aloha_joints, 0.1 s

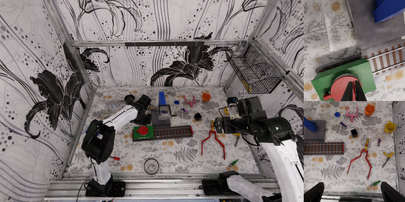R joints 12 59 85 -83 4 7, 209 -278 318, 56 2 -83, 5 -100 0, 91. L joints -28 105 80 -49 5 -20, 349 99 104, 21 -18 -96, -21 -97 14, 5. Camera -129 58 897, 64 0 -77, -1 -100 -1
[-0.486, 1.840, 1.394, -0.851, 0.093, -0.345, 0.06, 0.206, 1.032, 1.482, -1.445, 0.077, 0.116, 1.00]

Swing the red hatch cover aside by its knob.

[-0.501, 1.846, 1.324, -0.782, 0.082, -0.360, 0.06, 0.206, 1.032, 1.482, -1.445, 0.077, 0.116, 1.00]
